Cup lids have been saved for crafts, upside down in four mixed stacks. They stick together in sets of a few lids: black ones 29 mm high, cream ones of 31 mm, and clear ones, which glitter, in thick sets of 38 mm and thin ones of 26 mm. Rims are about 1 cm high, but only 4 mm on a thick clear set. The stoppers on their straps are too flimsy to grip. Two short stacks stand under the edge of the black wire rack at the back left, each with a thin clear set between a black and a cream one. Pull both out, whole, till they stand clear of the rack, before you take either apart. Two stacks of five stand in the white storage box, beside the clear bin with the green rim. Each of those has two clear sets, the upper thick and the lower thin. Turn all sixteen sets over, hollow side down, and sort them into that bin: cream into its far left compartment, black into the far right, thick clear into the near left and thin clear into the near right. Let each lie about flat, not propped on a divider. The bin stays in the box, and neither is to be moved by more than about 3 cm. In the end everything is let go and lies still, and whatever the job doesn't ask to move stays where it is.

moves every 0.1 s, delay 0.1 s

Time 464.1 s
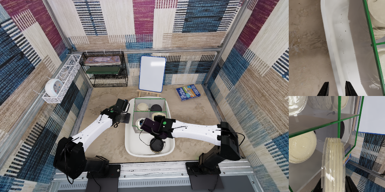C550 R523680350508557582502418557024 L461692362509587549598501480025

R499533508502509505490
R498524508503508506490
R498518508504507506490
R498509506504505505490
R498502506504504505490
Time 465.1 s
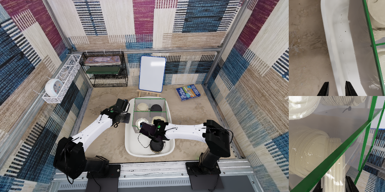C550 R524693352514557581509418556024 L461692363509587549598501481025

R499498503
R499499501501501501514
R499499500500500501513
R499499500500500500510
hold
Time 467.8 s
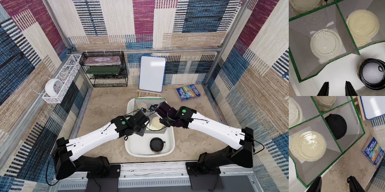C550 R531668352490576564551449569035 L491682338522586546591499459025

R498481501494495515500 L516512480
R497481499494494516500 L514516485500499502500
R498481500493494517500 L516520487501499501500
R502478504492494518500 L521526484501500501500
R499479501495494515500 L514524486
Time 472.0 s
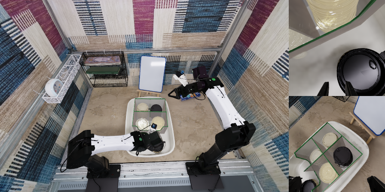C550 R543645378431562536565531570091 L504705327521586546589502455025

L509528510
L509516507500502497500
L508509505500502497500
L506505504
L504505503
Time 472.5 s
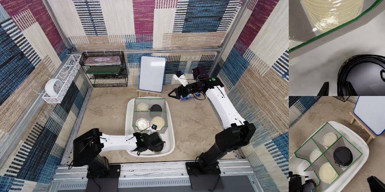C550 R543646378431563536565531570091 L505712329522586546589501455025

L502506502
L501506502
L500506501
L500505500
L499504499499500501475
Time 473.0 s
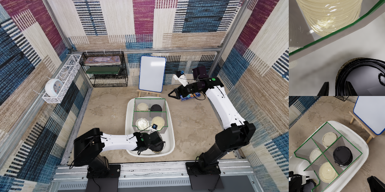C550 R543646378431563536565531569091 L506712330524586546589500454025

L498504499499500502475
L497504499499500502491
L496503498
L496503498
L496503498
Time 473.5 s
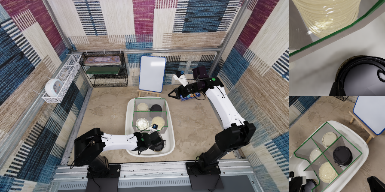C550 R543646378431563536565531569091 L507712330524585546589499454001

R501496499 L497500499
R501492499 L498497499
R500488499 L499491500
R499487498 L500485500
R495487497 L500478500
R491488497 L502470501
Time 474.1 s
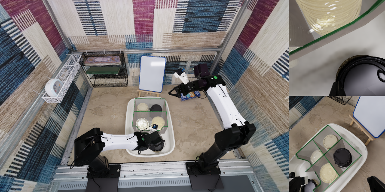C550 R543641378431562538565530570091 L506712330521587544589502454001

R487490498 L505456503503499495500
R483493498497500500500 L508443505505498491500
R485497498496501500500 L509441506507497489500
R485499500496502500500 L507438509508496486500
R485500501496502500500 L504439511510495485500
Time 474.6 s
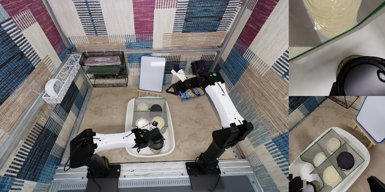C550 R538636378431562537564528572091 L505701330521587544589502454001

R484499502497502501500 L502436513511493484500
R488500502497502501500 L504444513511494485500
R486501502498503501500 L503444519512493483500
R482499504 L500444524514492480500
R482499505 L500446525514491480500
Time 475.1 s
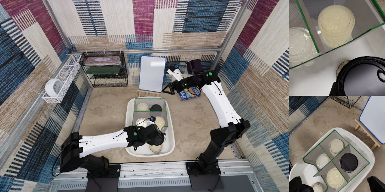C550 R533635378431563536564530571091 L504688332528581551590495457001

R479499508 L500444531517491476500
R478500510 L499447535518491475500
R482499509 L499457530515492479500
R481500510 L499455534517492477500
R480501511 L500454538519493475500
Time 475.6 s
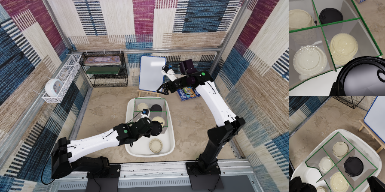C550 R525636378432564535564530570091 L501679341536568563592484465001

R482500510 L499458533517494478500
R480501510 L500454535518495476500
R480502511 L502451538520496473500
R482501510 L501455534518496475500
R482502510 L500454537519496475500
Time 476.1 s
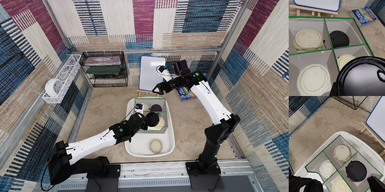C550 R518638380432564535565530570091 L496677354538554575592473472001

R483503511 L501450539521497473500
R485503511 L500454537520497475500
R485503511 L498457539520497476500
R486504511 L500456540521497476500
R487504510 L498455539521497476500
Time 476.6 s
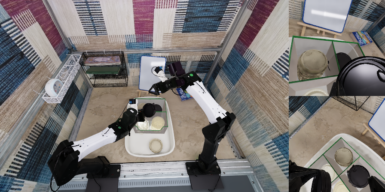C550 R513641382432564535565530570091 L492674370540535585587458476001

R487505510 L496454541521497476500
R487506509 L495452541522497475500
R488507509 L494451541523497475500
R488509509 L495452538522497476500
R489510509 L496449532522498477500
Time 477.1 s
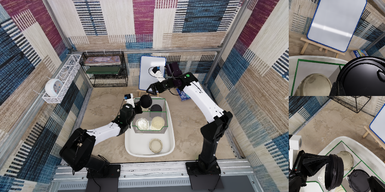C550 R510642384432563536565529570091 L488675385537521591582448478001

R489511508 L497446528522499479500
R490510507 L498443524521499480500
R492509506 L499443519520500482500
R491510506 L501447511518500485500
R490511507 L502452505515501488500
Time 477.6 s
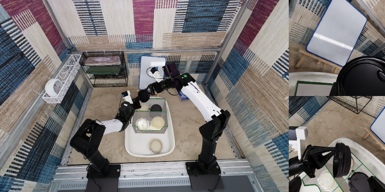C550 R508644385432563537565529570091 L486674396535506594575439476001

R488513507 L503455502513501490500
R490512507 L503458501512501492500
R490512507 L503460501512501492500
R491511507 L503460501512501492500
R490511507 L502464501511501493500
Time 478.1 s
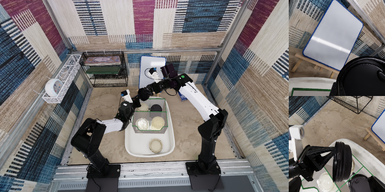C550 R505646386432563537565529570091 L486670397535501594573437473001

R491510505 L501473499508501495500
R493509504 L501483498505501497500
R495507504 L500490498
R495506504 L500493498
R496506504 L500495499
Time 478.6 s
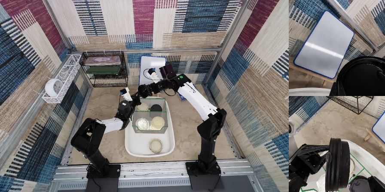C550 R504647387432563537565529570091 L487664397536493593570436469001

R496506504 L500497499
R496505503
R497504501
R498502501 L500502500
L500502500
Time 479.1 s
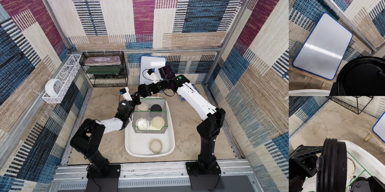C550 R503649388432563537565530569091 L487662397536492593570436468001

hold
L500502500
hold
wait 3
R501499499500499499460
R501500499500499499460
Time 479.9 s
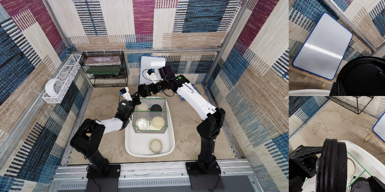C550 R503649388432563537566530569075 L487662397536492593570436468001

R501499499500500500460
R501499499500500500461
R501498499500500500469
R501498499500500500486
R501498499500499500487
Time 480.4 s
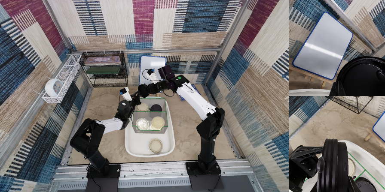C550 R503649388432563537566530569027 L487663397536493593570436468001

R501498499500499500487
R501498499
L500501500500500500521
L500502501500499500521
L500502501500499500515
L499502501
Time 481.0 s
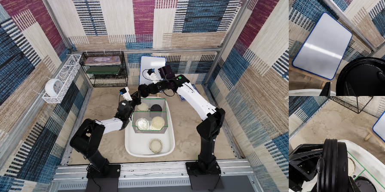C550 R503649387432564537566530569027 L487662397536492593570436468020

L499502501
hold
R500500502 L496501493
R502501503 L491500486
R504503506 L484498476
R508505510 L480493468
R513505510503500495490 L481481468504500498505
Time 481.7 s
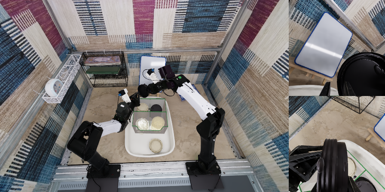C550 R504649388431563536564530570027 L484661391536491593569436467021

R515505507506499491490 L484474471506500497505
R514503503508498488490 L487475476506500497500
R517505501510498483490 L496482473504503501500
R519507500512498480490 L504488468502506504500
R520511498514498477490 L515503465498510510500
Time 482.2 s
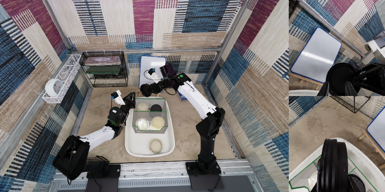C550 R508649389436567538564519574027 L479649381535480591566436460025

R519514495514498475490 L525517464494514516500
R518512492515498475490 L530532466490515521500
R520508490515498475490 L532542468488515524500
R520500493513499482490 L524541477489511520500
R520496494514500483490 L522544477489510521500
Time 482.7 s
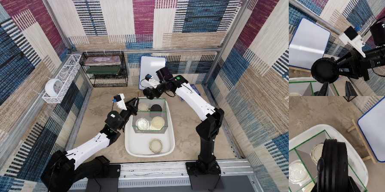C550 R511656387452576544560491580027 L487647368551487585568445451025

R520497494514500482490 L522545475489510521500
R516498494512500484490 L519539476491509518500
R515497495514499484490 L517538475491509519500
R517499495515499483490 L516541474491509520500
R516497496513500485490 L514536477492508518500
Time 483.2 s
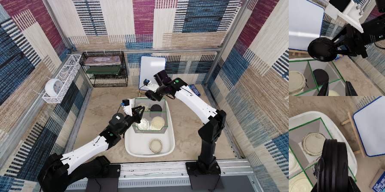C550 R514659384465579550552472581027 L495657359562506578571454447025

R514494497515500485490 L513536476492508519500
R514493498516500485490 L512536475492507520500
R515495498515500487490 L511529478494506517500
R515494498516500486490 L510529478494506517500
R515494499517500485490 L509531479494505519500
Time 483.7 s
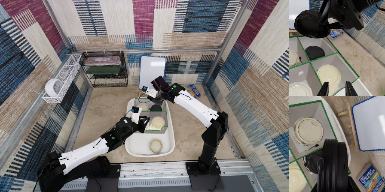C550 R517663381477579557540454579027 L502669348569527568572463441025

R513493499515500487490 L507527482495504516500
R513495499516500486490 L507533481494505519500
R514496499517500484490 L505537480494504521500
R514495499515501487490 L504531484495503518500
R512496499516500486490 L504534482495504519500
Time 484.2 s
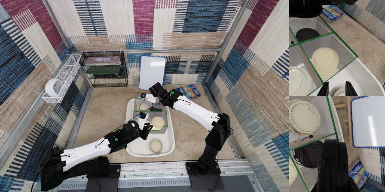C550 R520668378487575565525439575027 L506679340567545559573473437025

R514497500518500485490 L501537483495503520500
R513496500516501487490 L501531486496502518500
R512499501516501487490 L498535485495502519500
R511499503517501488490 L495534488496501519500
R511501502516501489490 L494531489496501518500
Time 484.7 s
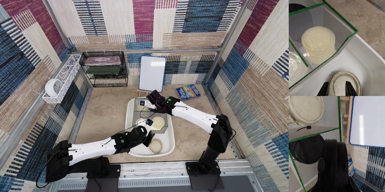C550 R522674377497567574507426567027 L508691332559563551573485434025

R509494502513502493490 L492529492496500517500
R507485504511503497490 L489525495497499515500
R507482504509504500490 L489522498498498513500
R508484502508504500490 L490520498498498511500
R508486501507504501490 L491517498498498510500
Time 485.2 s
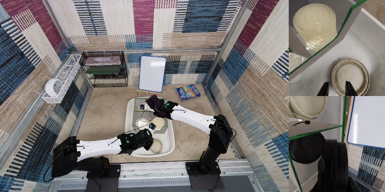C550 R522676377500563578501422563027 L506699330550573548574494433025

R507486501506503501490 L492514498498498508500
R507489500505503501490 L492513499498498508500
R505494500503502500490 L493511499499498507500
R503499499 L496511499499499506500
R501502499 L498510499499501506500
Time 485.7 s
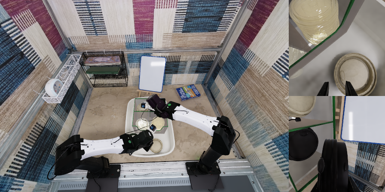C550 R524672377501558581503419558027 L505703329544577546574498433025

R500502500 L499508499500500505500
R500502500 L499505499500500504500
R500502500 L498503499
R500502500 L497502500
R500502500 L497503501
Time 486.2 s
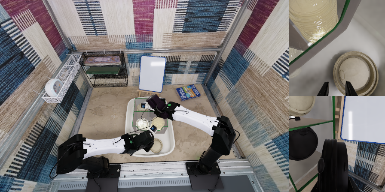C550 R524672377502558582503418558027 L505705329543578546574498433025

R500502500 L497503501
R500502500 L497503500
R500502500 L497503500
R500502500 L498502500
R500502500
R500502500
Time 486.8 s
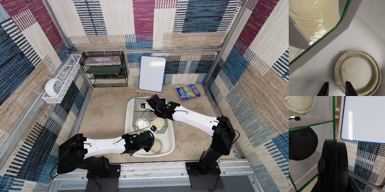C550 R524672377502558582503418558027 L505705329541579546574500433025

R500502500
R500502500
R498512502499501500490 L502509503
R496521503498502500490 L503518506
R496521503498503501490 L503517506
R494522505499503501490 L503518506
